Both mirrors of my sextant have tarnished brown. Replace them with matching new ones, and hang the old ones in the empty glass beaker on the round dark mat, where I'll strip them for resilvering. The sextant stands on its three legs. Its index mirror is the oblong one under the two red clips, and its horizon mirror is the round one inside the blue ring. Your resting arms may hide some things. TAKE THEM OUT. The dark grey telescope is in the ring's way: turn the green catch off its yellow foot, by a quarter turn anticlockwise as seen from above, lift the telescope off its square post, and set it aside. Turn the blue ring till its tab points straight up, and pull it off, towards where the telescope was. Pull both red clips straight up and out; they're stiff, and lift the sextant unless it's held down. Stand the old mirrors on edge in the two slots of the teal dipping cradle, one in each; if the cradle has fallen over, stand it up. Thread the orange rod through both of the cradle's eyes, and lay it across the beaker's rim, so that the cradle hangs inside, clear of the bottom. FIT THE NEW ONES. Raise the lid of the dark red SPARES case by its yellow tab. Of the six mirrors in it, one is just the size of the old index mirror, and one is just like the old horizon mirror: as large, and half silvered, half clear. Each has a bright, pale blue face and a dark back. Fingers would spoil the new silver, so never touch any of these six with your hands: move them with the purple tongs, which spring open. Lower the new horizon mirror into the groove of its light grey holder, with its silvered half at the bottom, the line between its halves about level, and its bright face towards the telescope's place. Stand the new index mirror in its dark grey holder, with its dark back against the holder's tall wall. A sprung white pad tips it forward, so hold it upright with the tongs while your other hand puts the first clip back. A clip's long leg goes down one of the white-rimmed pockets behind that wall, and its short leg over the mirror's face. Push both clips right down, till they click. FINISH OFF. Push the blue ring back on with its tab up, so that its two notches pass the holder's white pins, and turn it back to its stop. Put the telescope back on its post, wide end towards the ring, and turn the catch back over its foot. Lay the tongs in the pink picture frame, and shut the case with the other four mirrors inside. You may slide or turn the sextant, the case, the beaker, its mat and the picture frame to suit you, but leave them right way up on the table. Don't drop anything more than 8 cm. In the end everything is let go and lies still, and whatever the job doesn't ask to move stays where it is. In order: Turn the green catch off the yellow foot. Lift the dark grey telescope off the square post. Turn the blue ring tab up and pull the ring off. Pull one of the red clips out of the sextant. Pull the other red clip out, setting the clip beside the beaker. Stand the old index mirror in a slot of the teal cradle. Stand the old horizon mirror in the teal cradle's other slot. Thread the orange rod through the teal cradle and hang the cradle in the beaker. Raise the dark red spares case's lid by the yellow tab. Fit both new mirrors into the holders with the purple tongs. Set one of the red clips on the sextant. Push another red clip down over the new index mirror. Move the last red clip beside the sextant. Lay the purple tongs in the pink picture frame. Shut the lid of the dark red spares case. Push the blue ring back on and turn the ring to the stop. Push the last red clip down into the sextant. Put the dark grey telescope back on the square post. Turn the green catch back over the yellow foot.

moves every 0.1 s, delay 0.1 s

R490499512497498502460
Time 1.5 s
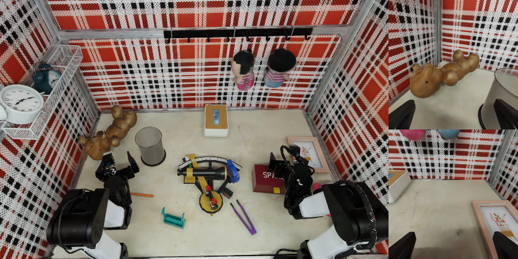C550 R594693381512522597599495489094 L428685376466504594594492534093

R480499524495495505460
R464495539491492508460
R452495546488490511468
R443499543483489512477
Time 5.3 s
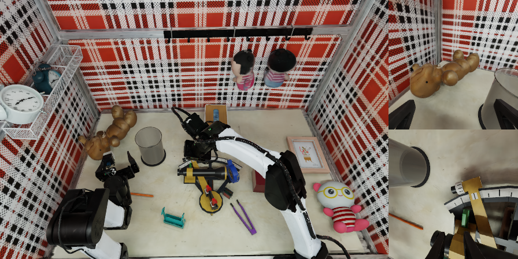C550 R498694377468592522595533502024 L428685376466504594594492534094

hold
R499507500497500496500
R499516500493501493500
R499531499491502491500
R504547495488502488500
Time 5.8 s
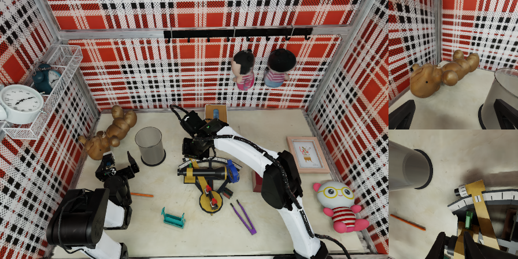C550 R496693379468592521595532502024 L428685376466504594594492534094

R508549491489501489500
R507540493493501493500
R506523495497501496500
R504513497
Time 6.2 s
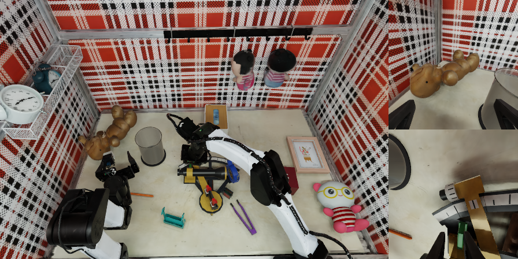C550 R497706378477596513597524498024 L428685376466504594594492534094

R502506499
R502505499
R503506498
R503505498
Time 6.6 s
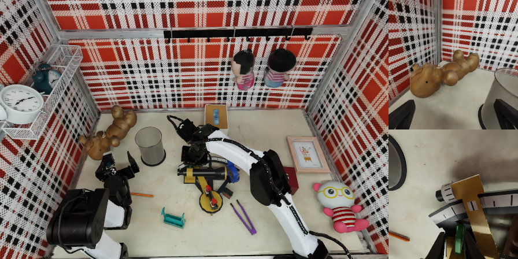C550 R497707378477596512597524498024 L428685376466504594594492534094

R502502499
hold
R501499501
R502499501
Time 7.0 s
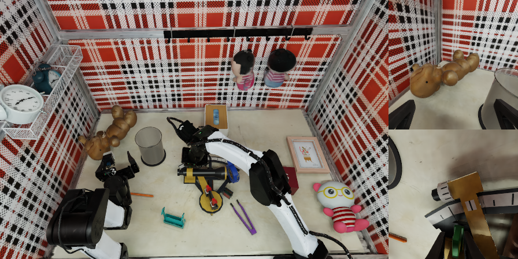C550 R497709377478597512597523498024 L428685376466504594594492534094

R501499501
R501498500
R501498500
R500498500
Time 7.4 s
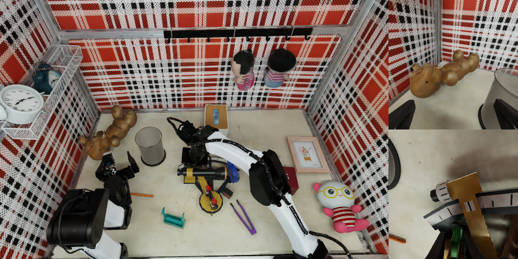C550 R498709377478597512597522497024 L428685376466504594594492534094

R500498500
R500497500
R500497500
R500497500500500500487
R500497500500500500487
R500497500500500500493
R500497500
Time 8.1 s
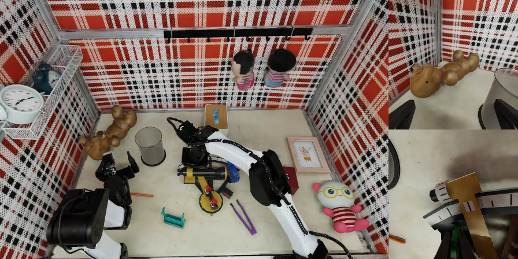C550 R498709377478597512598522497012 L428685376466504594594492534094

R500497500
R499497501
R499497501501495500500
R499497501502491500500
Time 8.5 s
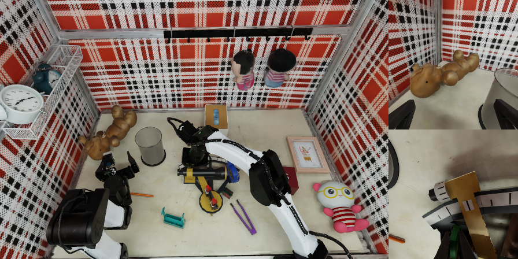C550 R498709377479597512598522497012 L428685376466504594594492534094

R499499501504484498500
R499500500505478497500
R498500500507474497500
R498501500507471497500
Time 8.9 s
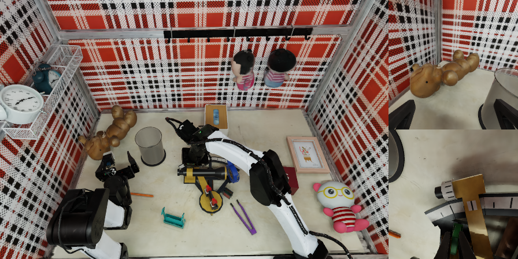C550 R498708377479597512597520511012 L428685376466504594594492534094

R497502500508470496500
R497502500508469496500
R497502500508469496500
R497503499507468496500
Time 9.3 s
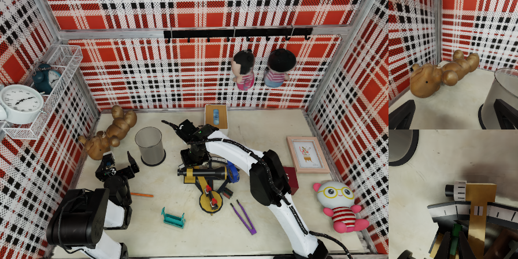C550 R497707377478597513591516537012 L428685376466504594594492534094

R497504498507468496500
R498504497507468496500
R498505497507468496500
R498506496506468495500
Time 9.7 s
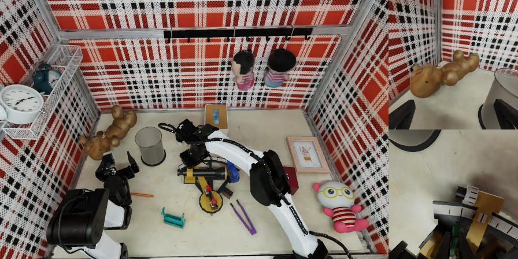C550 R497707378477596515578509562012 L428685376466504594594492534094

R499506495506469495500
R499506495506469495500
R500506495506469495500
R500506495506468495500
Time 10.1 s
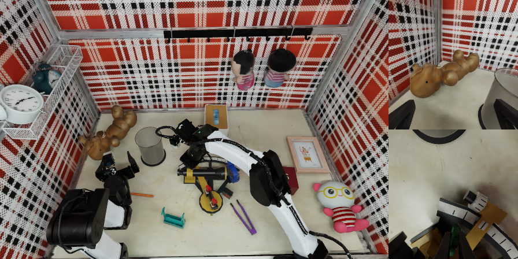C550 R496706377476596515558501582012 L428685376466504594594492534094

R501507495506468494500
R501507495506468494500
R502507495506469495500
R502507495505469495500
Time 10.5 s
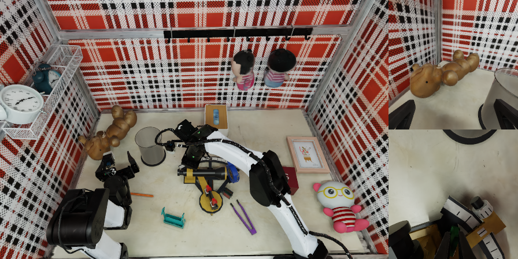C550 R495706377476596516532493595012 L428685376466504594594492534094

R502507495505469495500
R502506495506469495500
R503506496505471495500
R503506496505473495500
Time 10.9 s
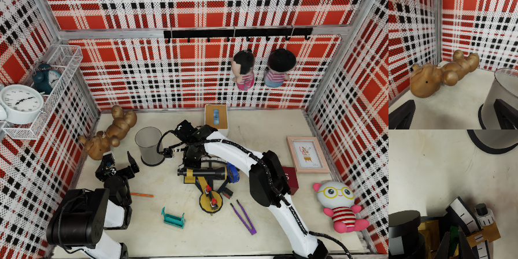C550 R495707376475596515504485599012 L428685376466504594594492534094

R503506497504477496500
R503506497503481497500
R503506498502487498500
R503506498500492499500
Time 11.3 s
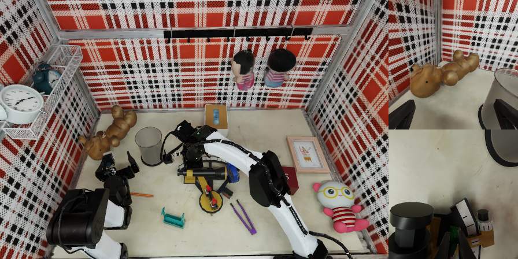C550 R495707375475596515483481597012 L428685376466504594594492534094

R503506498499495499500
R503505498499497499500
R503505499
R503505499
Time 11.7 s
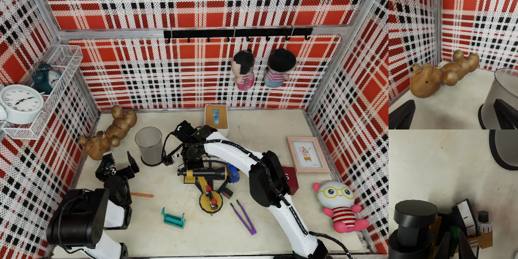C550 R495707375475596515479480596012 L428685376466504594594492534094

R503505498
R503505499
R503505499
R503505499
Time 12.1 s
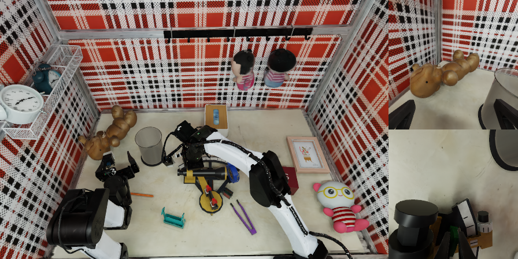C550 R495707375475596515478480595012 L428685376466504594594492534094

R502505498
R502505498
R502505497
R502505497499499499509
R502505497499499499509
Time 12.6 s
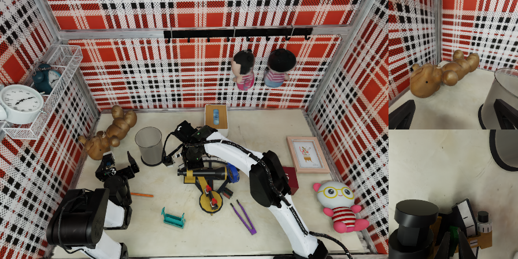C550 R495707375474595515478479595013 L428685376466504594594492534094

R501505498498499499506
R503505497498499498500
R503505497498500498500
R503505497498500498500
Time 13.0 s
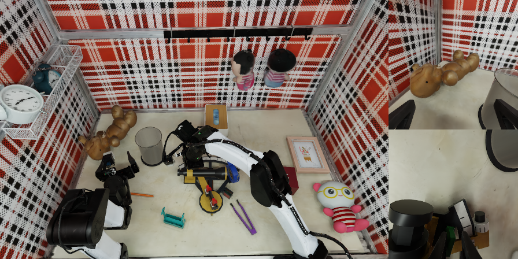C550 R494706376473595516478478595020 L428685376466504594594492534094

R503493497
R503481497
R502469498499501499500
R499460500501502502500
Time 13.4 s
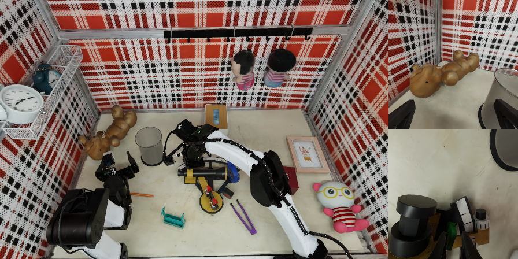C550 R496704375476596513475481595020 L428685376466504594594492534094

R501462498500507509537
R503466494498511514537
R506468487493515517520
R507468478487517518500
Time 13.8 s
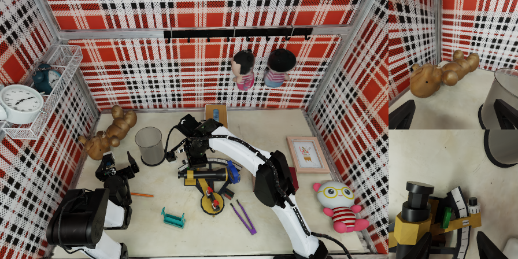C550 R499698374474596513479481596056 L428685376466504594594492534094

R501471479486518518500
R497473483487518518500
R491476491491516517500
R488477497495514516500
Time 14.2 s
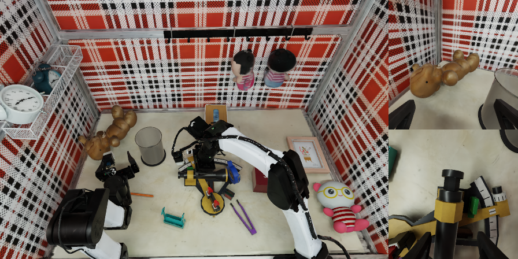C550 R505697364470595499492498600056 L428685376466504594594492534094

R485476505500511515500
R483474508503508514500
R483472511505507513500
R484471512505506512500
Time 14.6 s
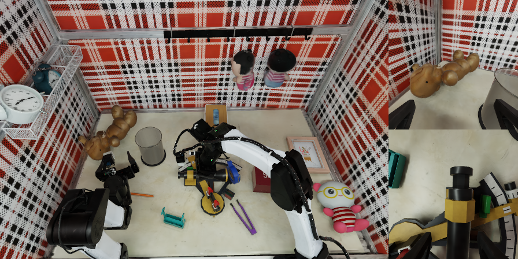C550 R505698361467594495498505600056 L428685376466504594594492534094

R485471512506505511500
R486471512506505511500
R487474511506504510500
R490480510504503508500
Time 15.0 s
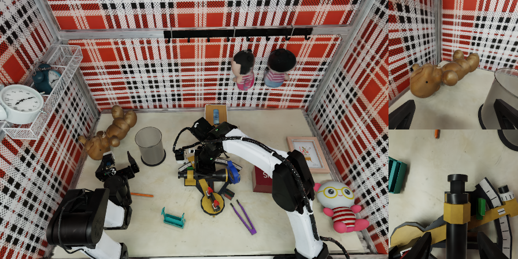C550 R503695362462592498501503600056 L428685376466504594594492534094

R493490507502502504500
R497499504
R498503502
R500505500
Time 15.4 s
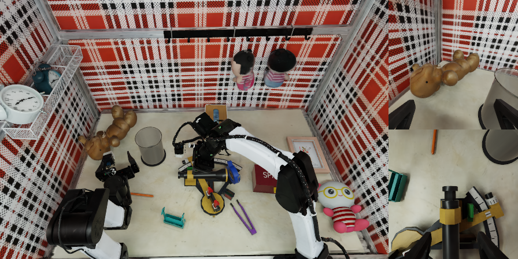C550 R501690364456590502504500600056 L428685376466504594594492534094

R500505500
R500505500
R500505500
R501506499
R501507499
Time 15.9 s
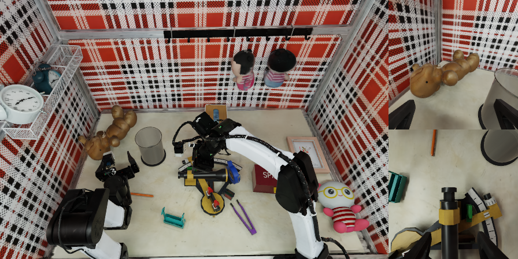C550 R501689365456590502504499600056 L428685376466504594594492534094

R501507499
R501505498
R501502499
hold
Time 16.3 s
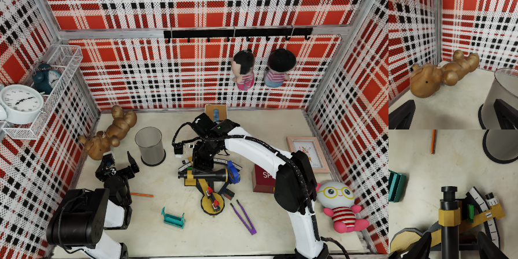C550 R501691364457590501504501600056 L428685376466504594594492534094

hold
R500506498501500500500
R498512497502499500500
R496518496
R495519496503500500500
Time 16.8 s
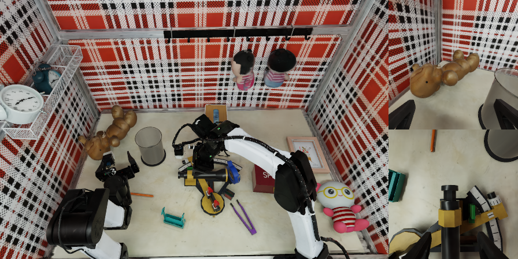C550 R502693364458591500504501600056 L428685376466504594594492534094

R491517498504500500500
R489517498504499500500
R487517499504500501500
R488522500
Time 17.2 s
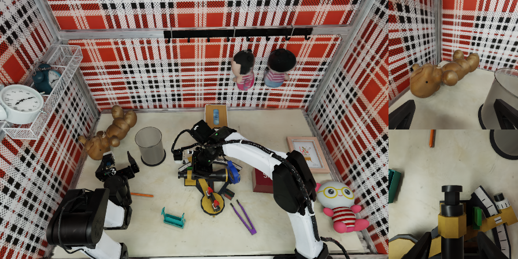C550 R500698363457590502503499600056 L428685376466504594594492534094

R492521500
R494515500
R497508499
R498505498
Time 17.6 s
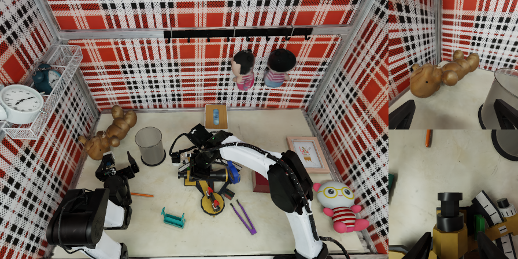C550 R498702364457590503503499600056 L428685376466504594594492534094

R498505497
R499505497
R499503497
R499501499
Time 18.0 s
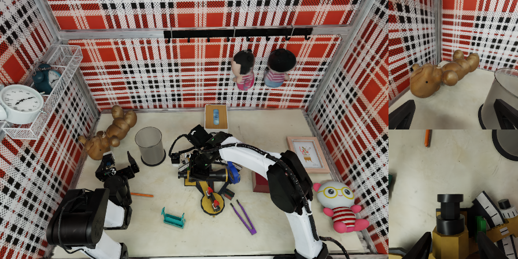C550 R498703363457590503503498600056 L428685376466504594594492534094

hold
hold
hold
hold
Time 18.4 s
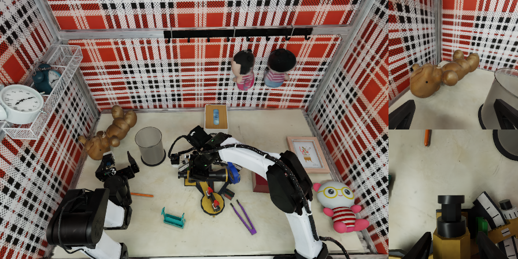C550 R498704363458591504503498600056 L428685376466504594594492534094

hold
R500499500500499500460
R500499500500499500460
R500499500500500500461
R501499501500500500465
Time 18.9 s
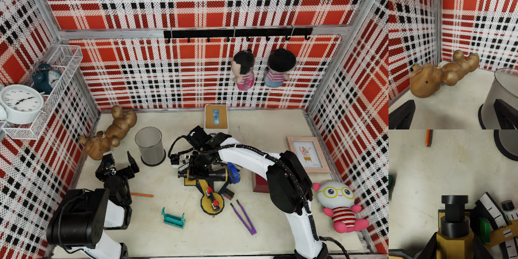C550 R497704363458590503503498600036 L428685376466504594594492534094

R501499501500500500465
R501499501500500500465
R501488501
R501477501
R499465501
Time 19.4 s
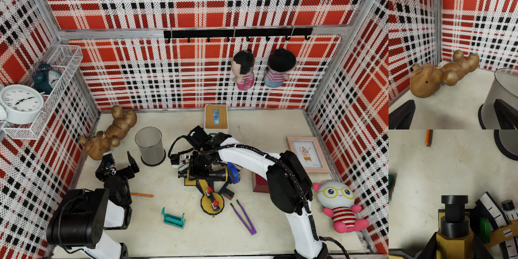C550 R498703363458591503503498600036 L428685376466504594594492534094

R498456502501500502490
R493445499504499505490
R490436496505499507490
R487429490506498509490
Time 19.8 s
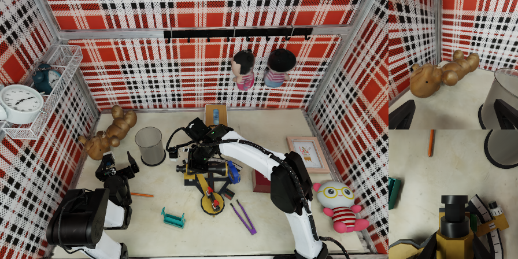C550 R497693364457590504503497600036 L428685376466504594594492534094

R483422486507496512490
R490430487507496511490
R497438489506496509490
R512459502504497504490
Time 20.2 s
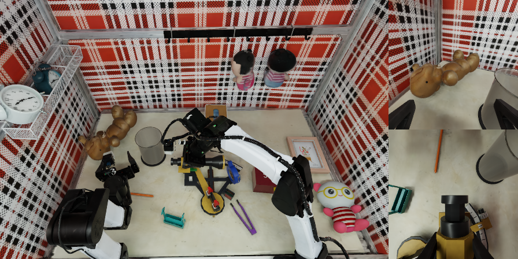C550 R493678362452587508501491600036 L428685376466504594594492534094

R523476512503497501490
R537495525501497497490
R548510536500498494490
R553518539499498494490
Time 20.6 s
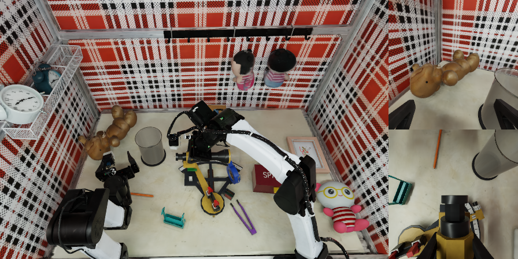C550 R500674366454589509500490599036 L428685376466504594594492534094

R553526537498497493490
R553530532497496494490
R554531529496496494490
R556530527495496495490
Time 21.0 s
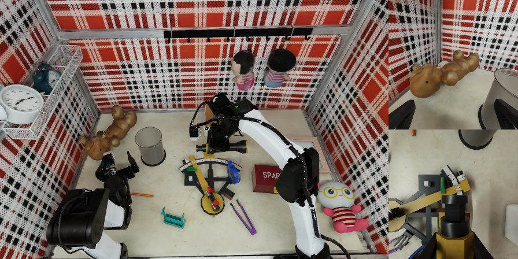C550 R518681380462592508501491600036 L428685376466504594594492534094

R558530525495496496490
R559527524495497499490
R560523524496497501490
R559519524498497504490
